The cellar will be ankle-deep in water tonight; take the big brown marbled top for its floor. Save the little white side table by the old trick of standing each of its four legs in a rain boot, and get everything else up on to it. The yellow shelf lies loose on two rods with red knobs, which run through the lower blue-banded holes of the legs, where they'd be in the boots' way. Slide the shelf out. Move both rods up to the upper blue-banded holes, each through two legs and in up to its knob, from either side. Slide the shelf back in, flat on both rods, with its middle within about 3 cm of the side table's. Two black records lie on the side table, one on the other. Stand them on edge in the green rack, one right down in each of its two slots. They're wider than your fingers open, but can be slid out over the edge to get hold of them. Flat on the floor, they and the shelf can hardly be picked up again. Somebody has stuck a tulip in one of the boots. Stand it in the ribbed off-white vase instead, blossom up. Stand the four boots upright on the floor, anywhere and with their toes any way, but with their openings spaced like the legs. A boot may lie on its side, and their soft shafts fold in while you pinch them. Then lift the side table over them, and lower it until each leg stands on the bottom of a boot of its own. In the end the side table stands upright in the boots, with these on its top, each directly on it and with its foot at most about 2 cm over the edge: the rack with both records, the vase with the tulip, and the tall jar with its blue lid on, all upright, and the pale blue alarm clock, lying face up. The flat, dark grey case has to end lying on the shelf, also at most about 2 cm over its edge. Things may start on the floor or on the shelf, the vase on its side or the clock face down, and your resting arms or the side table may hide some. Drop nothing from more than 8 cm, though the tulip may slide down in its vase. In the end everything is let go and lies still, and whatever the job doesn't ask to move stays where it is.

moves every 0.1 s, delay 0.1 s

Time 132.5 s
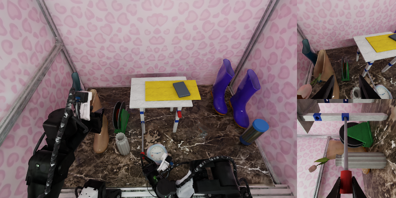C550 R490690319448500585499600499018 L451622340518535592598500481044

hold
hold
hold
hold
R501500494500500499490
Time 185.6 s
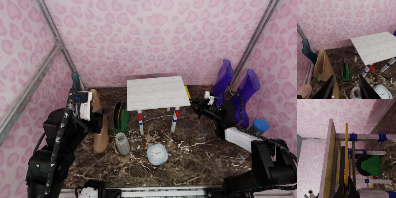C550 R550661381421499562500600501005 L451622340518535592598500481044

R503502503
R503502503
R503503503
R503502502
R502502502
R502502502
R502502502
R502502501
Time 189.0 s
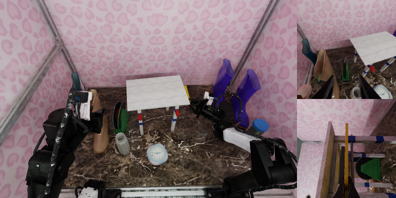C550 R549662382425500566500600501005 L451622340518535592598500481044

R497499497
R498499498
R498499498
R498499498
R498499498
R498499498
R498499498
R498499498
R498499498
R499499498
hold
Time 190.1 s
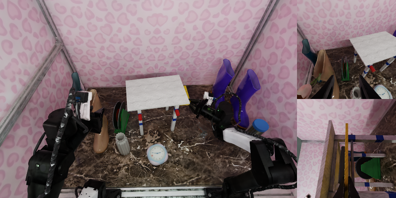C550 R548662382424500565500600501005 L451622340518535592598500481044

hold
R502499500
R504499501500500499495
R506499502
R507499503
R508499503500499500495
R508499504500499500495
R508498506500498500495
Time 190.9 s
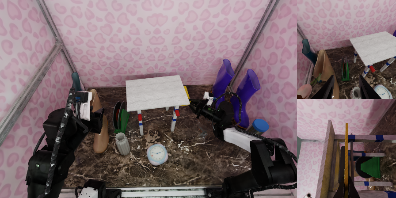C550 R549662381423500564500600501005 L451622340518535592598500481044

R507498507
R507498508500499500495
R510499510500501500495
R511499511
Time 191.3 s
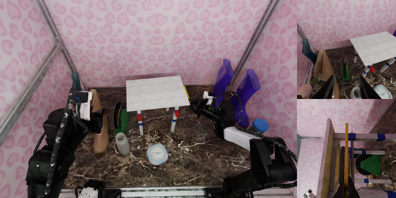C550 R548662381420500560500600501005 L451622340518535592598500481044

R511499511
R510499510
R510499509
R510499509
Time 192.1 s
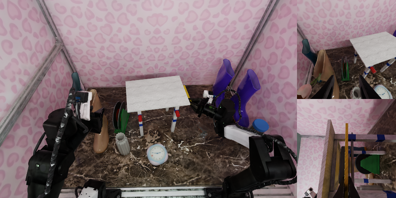C550 R549662382418500558500600501005 L451622340518535592598500481044

R506499507500503500495
R505500506500504500495
R503501505499503500495
R503501504499503500495
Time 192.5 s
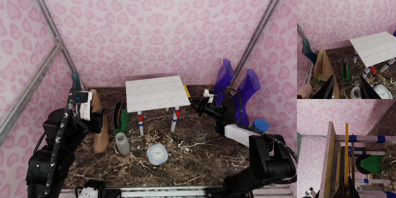C550 R550662383418499558500600501005 L451622340518535592598500481044

R503501503
R502500503
R501500502
hold
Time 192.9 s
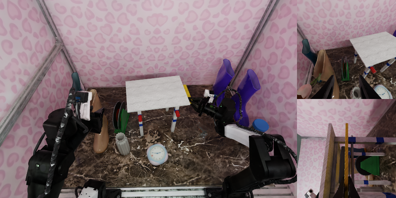C550 R551662384419500559500600501005 L451622340518535592598500481044

hold
R499500500
R498499499500499500495
R496500498
R495500497
R493500497500498500495
R493500497
R492500496
R490500495500497500495
R491499496
R493499496
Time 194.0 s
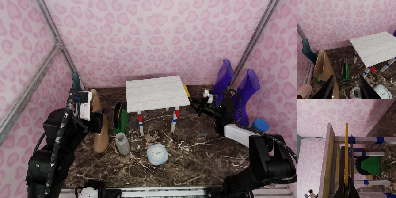C550 R550662384419500559500600500005 L451622340518535592598500481044

R493499496
R493499496
R493499496
R493499495
R493499496
R494499496
R495499496
R497499496
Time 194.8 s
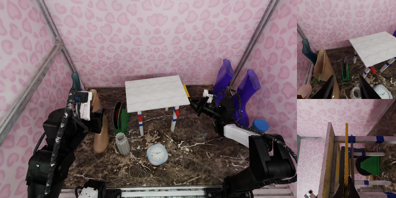C550 R549662384419500559500600500005 L451622340518535592598500481044

R497500496
R497500497
R497500497
R498500497
R498500497
R498500497
R499500497
R499500497
R498500497
hold
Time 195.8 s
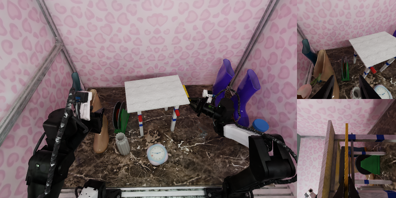C550 R548662383418500557500600500005 L451622340518535592598500481044

R503500502
R503500502
R499500503501502500495
R494501504501503500495
R490502504501503500495
R488504505501504500495
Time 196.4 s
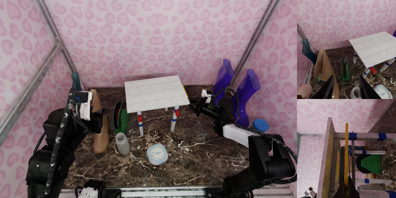C550 R546662382417500556500600501005 L451622340518535592598500481044

R490505506500505500495
R491506507500506500495
R495506508500507500495
R498506509500509500495
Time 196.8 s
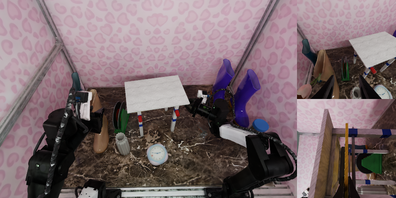C550 R541662382417499556500600501005 L451622340518535592598500481044

R503505509499510500495
R505505509499510500495
R509506509499512500495
R511506509499512500495
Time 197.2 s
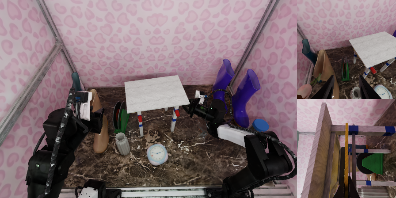C550 R538662381417499556500600502005 L451622340518535592598500481044

R512505509499513500495
R512502508500513500495
R513501508500513500495
R514499508500514500495
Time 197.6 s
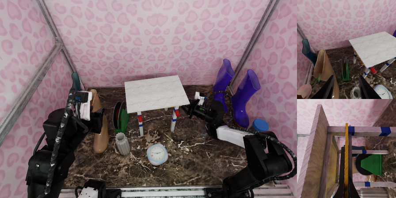C550 R538664381419500558500600500005 L451622340518535592598500481044

R515498509501514500495
R515498509501514500495
R516498510501514500495
R516498510501513500495
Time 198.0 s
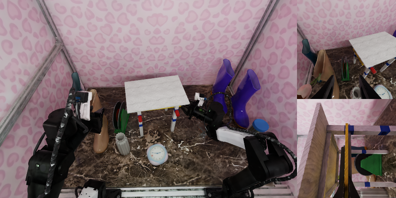C550 R538665381420500560500600500005 L451622340518535592598500481044

R515498511501513500495
R513498511500511500495
R511499510500510500495
R510499509500508500495
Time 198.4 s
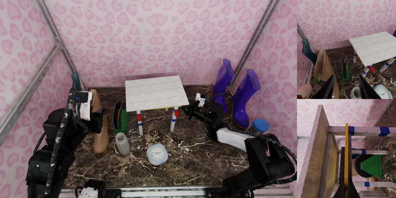C550 R539664381422500563501600501005 L451622340518535592598500481044

R508500508500506500495
R505501505499504500495
R503501503
R502501502
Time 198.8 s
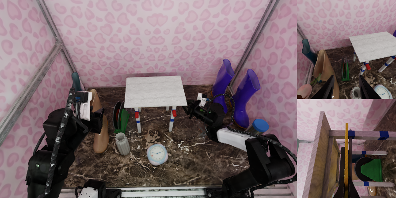C550 R540664382426500567501600501005 L451622340518535592598500481044

R502501502
R501501501
R501501501
R501501501
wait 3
R498501501
R496501500499501501495
R493501499
R490501498
R490503497
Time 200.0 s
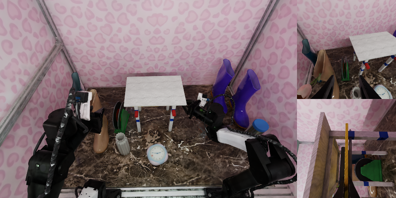C550 R540664383427500569501600501005 L451622340518535592598500481044

R490505496
R492505496
R492505496
R493504496499497501495
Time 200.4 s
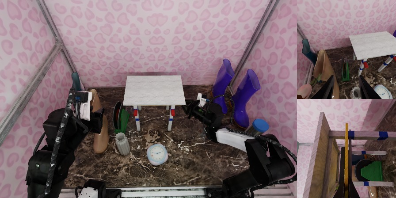C550 R540664383429500570501600501005 L451622340518535592598500481044

R493504496499497501495
R492504496499497500495
R491504495499496500495
R494504496499497501495
R494504496499497500495
R495504497500497500495
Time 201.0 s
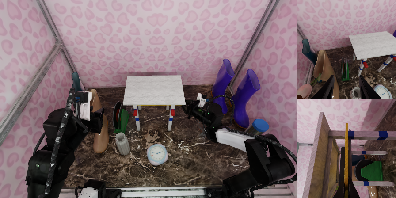C550 R539664383429500570500600500005 L451622340518535592598500481044

R495503497500497500495
R496502497500497500495
R496502497
R497502497
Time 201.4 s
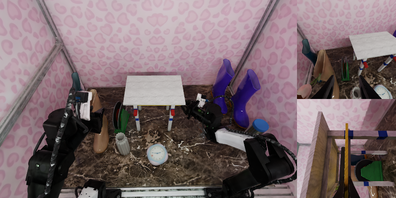C550 R539665383429500570500600500005 L451622340518535592598500481044

R497502497
R497501497
R497501497
R498501497
R498501498
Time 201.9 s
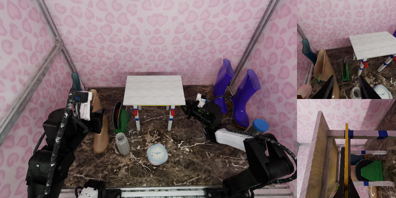C550 R539665383428500570500600500005 L451622340518535592598500481044

R498501498
hold
hold
hold
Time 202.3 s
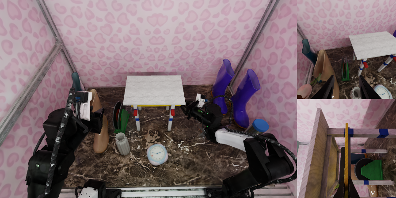C550 R538665382428500569500600500005 L451622340518535592598500481044

hold
R500501500500500500525
R501501500500500500525
R501501500500500500519
R501503501
R502504501
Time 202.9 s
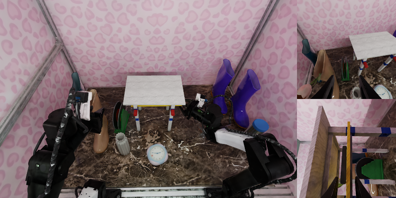C550 R538664382427499568499600501029 L451622340518535592598500481044

R502504501
R501503501
R501503501
R510503490499499499500
R518505479498498499500
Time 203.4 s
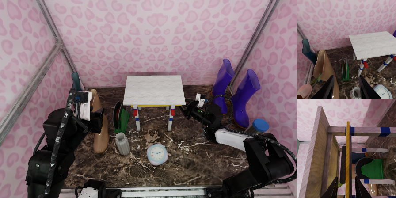C550 R538665382427499568500600501029 L451622340518535592598500481044

R522510463499495496507
R524511455500493495507
R508525451499488491505
R493539451497484488500
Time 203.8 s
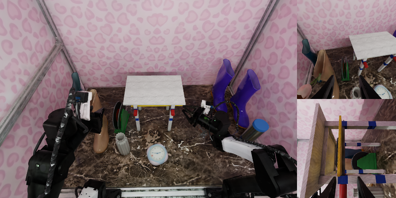C550 R545669371425503566502600498036 L451622340518535592598500481044

R483549452496481486500
R480552452495481486500
R479549450496480486500
R479547450498480486500
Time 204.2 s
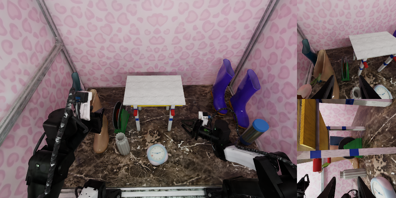C550 R541684356416516552515599492036 L451622340518535592598500481044

R480546452499481487500
R480546452498481487500
R481547454497482487500
R482547456496483488500
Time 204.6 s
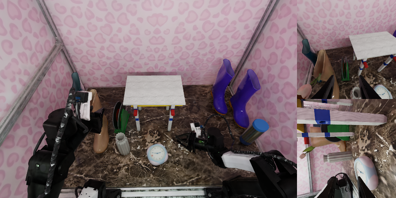C550 R535698341410529534528596492036 L451622340518535592598500481044

R486541463496486490505
R490534471496489492505
R495516486500494495500
R497505496503497498500
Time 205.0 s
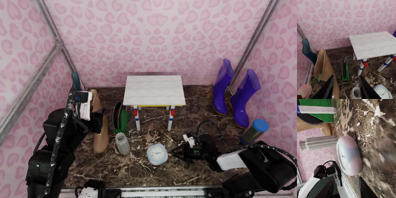C550 R530712328410540517539591489041 L451622340518535592598500481044

R499500500504499499500
R499500500503499499500
hold
hold
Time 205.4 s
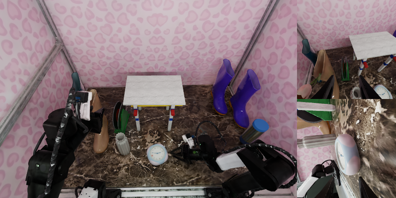C550 R530712328410541516540591491041 L451622340518535592598500481044

hold
hold
hold
R495504504503502502500
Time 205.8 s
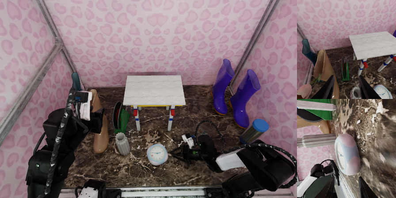C550 R529712328410541516540591493041 L451622340518535592598500481044

R490508509505503504500
R489513508503503503500
R490510507502504503500
R489503507502503503500
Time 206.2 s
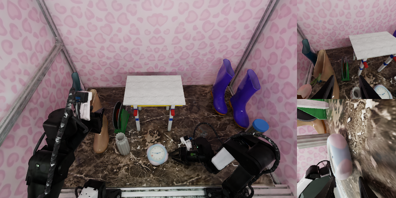C550 R528719328411543516542590492041 L451622340518535592598500481044

R489504504500502502500
R493503504
R496503504
R499504504497502499500
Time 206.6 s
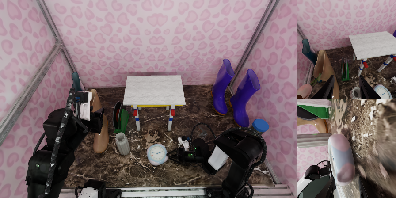C550 R525719328410540517540592495041 L451622340518535592598500481044

R499504504497502499500
R500504503497502499500
R500504503497502500500
R500504502
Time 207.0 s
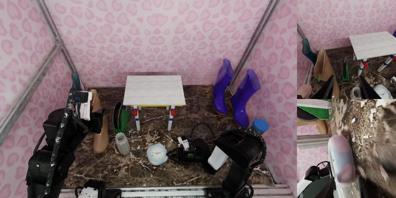C550 R524719328410540517540592495041 L451622340518535592598500481044

R500503501
R501504500
R502504499
R502503499
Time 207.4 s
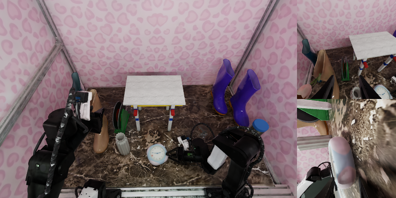C550 R524719329410539518539592493041 L451622340518535592598500481044

R502503499
R502503499
R502503499
R502503499
R499503500
R497503501
R495503501
R493503501
R493503501
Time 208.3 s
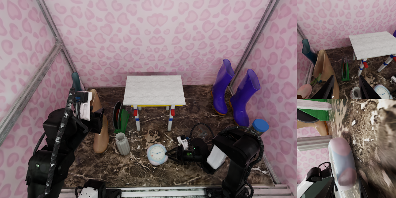C550 R523719329410539518539592493041 L451622340518535592598500481044

R493503501
R492503500
R492503499
R494503499
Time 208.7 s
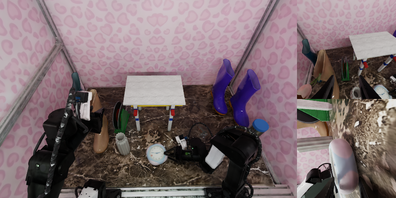C550 R521719330410539518539592493041 L451622340518535592598500481044

R497503499
R498503498
R498503498
R499503498
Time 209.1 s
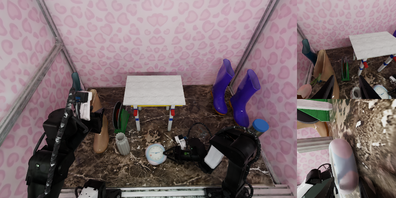C550 R520719330410539518539592493041 L451622340518535592598500481044

R499503498
R499503498
R499503498
R500503498
R501503498
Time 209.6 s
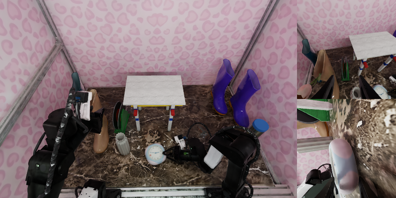C550 R519719330410539518539592493041 L451622340518535592598500481044

R501503498
R501503498
R501503498
R501503498499500499460
R501503498499500499460
R501500499500499500466
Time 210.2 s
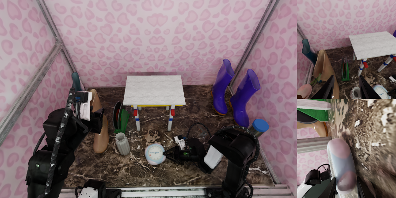C550 R519720330410540518539592492034 L451622340518535592598500481044

R501500499500499500466
R501500499500499500466
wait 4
R502495497498500498490
R503491495496500496490
R502480497498500498490
R499472501502500502490
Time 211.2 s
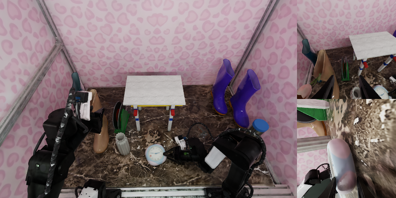C550 R520719329412543517542590490034 L451622340518535592598500481044

R496475505504500504490
R494477507506500506490
R492478509507500507490
R492478509507500507490
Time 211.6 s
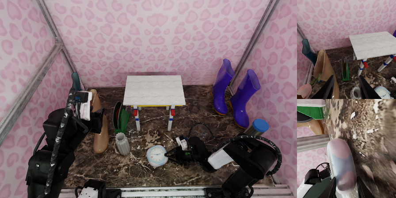C550 R522718327413547515545588486034 L451622340518535592598500481044

R492478509507500507490
R492478509507500507490
R492479509507500507490
R492479509507500507490
R492480509507500506490
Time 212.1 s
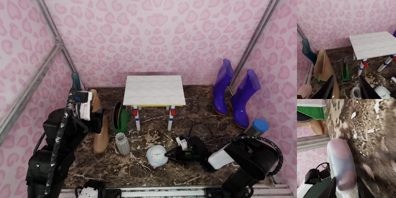C550 R522717327413547515545588487034 L451622340518535592598500481044

R492482509506500506490
R494486507505500505490
R496492504503500503490
R499497501
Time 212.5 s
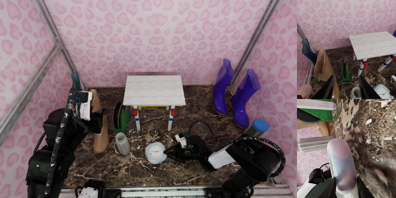C550 R520713330411542518541591491034 L451622340518535592598500481044

hold
hold
hold
R507497491495501497490
R514492483491502493490
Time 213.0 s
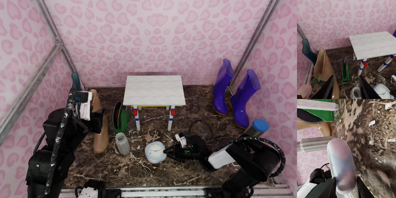C550 R520712330411541518540591492034 L451622340518535592598500481044

R518482479491503493490
R521482477491503492490
R523487477489503490490
R523489479488504489490
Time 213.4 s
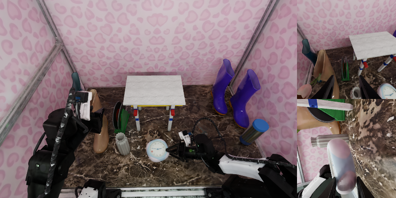C550 R523698326410538520537593493034 L451622340518535592598500481044

R523482482489504490490
R523477485490504491490
R525469489491503492490
R528464493491504492490
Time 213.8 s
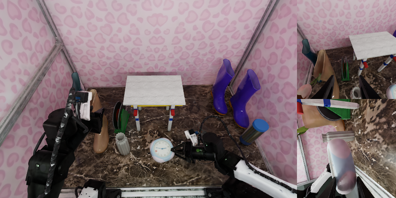C550 R528685322410539522538592491034 L451622340518535592598500481044

R530459500492504493490
R529456502493502494490
R529458507494502495490
R528459510494501495490
